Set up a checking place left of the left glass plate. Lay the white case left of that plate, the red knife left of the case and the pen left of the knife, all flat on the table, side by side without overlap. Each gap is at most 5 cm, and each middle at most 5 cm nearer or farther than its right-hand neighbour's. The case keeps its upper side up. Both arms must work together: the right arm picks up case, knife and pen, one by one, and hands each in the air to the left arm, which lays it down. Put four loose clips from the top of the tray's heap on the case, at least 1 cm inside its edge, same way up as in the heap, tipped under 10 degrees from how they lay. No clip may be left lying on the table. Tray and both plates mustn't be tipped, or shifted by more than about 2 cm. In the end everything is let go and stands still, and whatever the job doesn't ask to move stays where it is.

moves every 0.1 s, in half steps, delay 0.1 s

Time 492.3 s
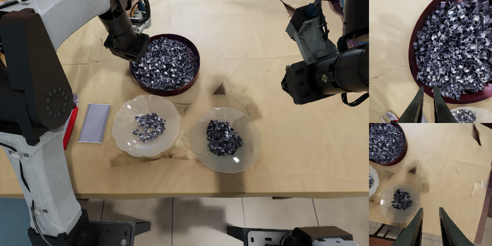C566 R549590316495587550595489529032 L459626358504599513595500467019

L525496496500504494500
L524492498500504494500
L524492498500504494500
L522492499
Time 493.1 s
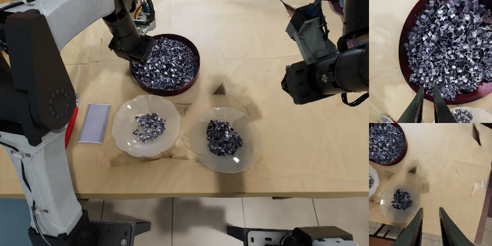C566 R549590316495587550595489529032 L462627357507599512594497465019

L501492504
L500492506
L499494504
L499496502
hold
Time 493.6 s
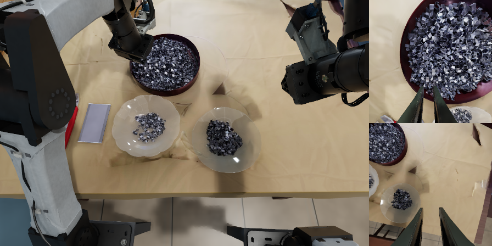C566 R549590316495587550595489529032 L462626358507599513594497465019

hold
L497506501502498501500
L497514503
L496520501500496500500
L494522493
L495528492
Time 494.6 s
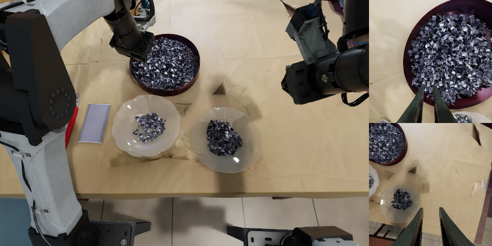C566 R549590316495587550595489529032 L463627361508598517594498467019

L494534487492500504500
L492530486492500504500
L494528487492500504500
L493528489494500504500
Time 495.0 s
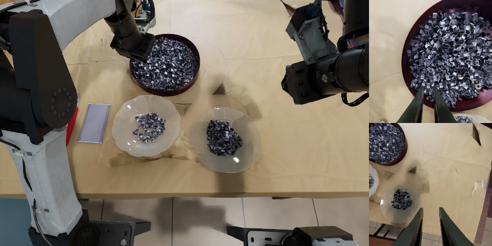C566 R549590316495587550595489529032 L463628361508598516595498467019

L493526489495500502500
L496516492
L497506497
hold
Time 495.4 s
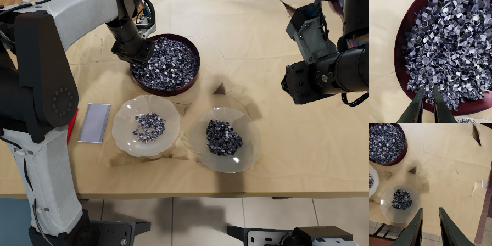C566 R549590316495587550595489529032 L463631359507599513595497468019

hold
hold
hold
hold
L497498501
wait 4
L500498500500500500488
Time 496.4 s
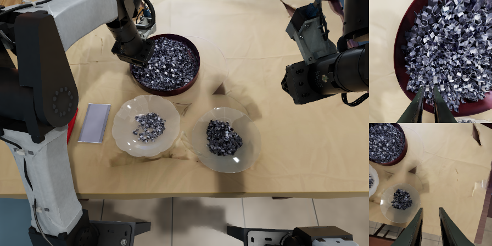C566 R549590316495587550595489529032 L462632359507599513595497468019

L500498500500500500488
hold
hold
hold
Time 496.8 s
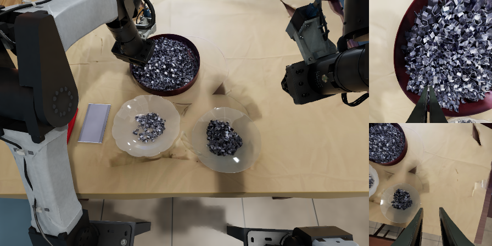C566 R549590316495587550595489529032 L462632359507599513595497468005

hold
L498480493
L498462487
L493446478
L488428474
L471430464509496499500
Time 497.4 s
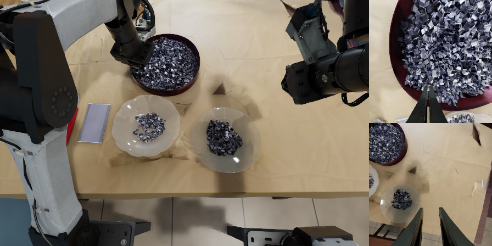C566 R549590316495587550595489529032 L462631355507599509595497468005

L454440451509492499500
L438456443509488499500
L454468464509490499500
L455474460506484500500
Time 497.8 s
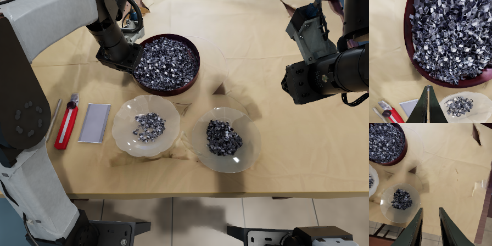C566 R549590316495587550595489529032 L455625347506599510596497472005

L455478454507478498500
L443480441506470500500
L455476465509474499500
L455476465509474499500
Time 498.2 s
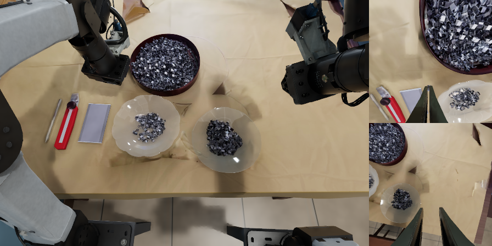C566 R549590316495587550595489529032 L448626338505599511598497481005

L453482455507470498500
L441484440504464499500
L456480463506472500500
L458488463508472501500
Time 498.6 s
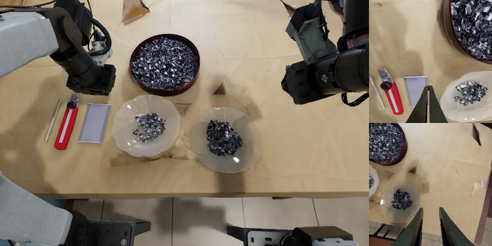C566 R549590316495587550595489529032 L440626329503599511600497495005

L456498458508470501500
L450502450504468499500
L463510474506478500500
L480518497506488500500
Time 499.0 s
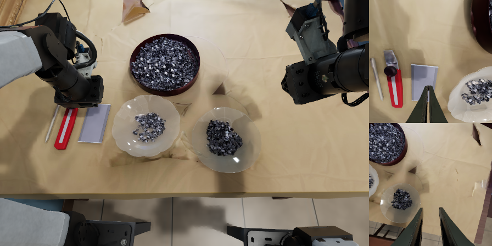C566 R549590316495587550595489529032 L433628322501599512600498508005

L492522504504494499500
L494524504503494499500
L493526502
L494528498496494499500
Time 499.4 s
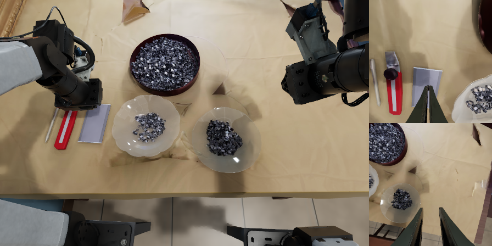C566 R549590316495587550595489529032 L432631323501599516599498510005

L494526498
L496524501
L496522501
L494522498
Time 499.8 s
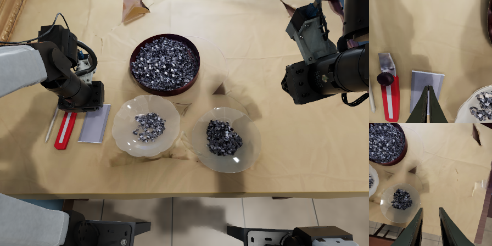C566 R549590316495587550595489529032 L431634323501599516599498511005

L495516496
L495510496
L494506498
L494506498
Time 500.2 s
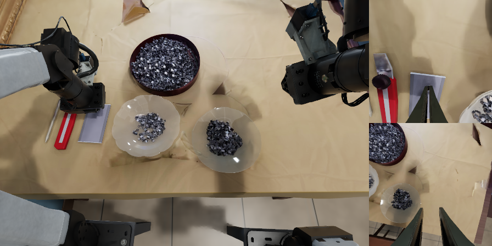C566 R549590316495587550595489529032 L431636323501599515599498511005

L494506498
L496506499
L496504499
hold
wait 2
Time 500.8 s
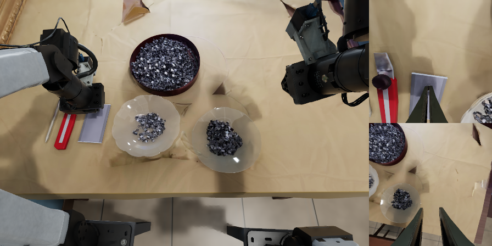C566 R549590316495587550595489529032 L431636323501599515599498513005

hold
L501502498500500500514
L500502500500500500514
L500500500500502500507
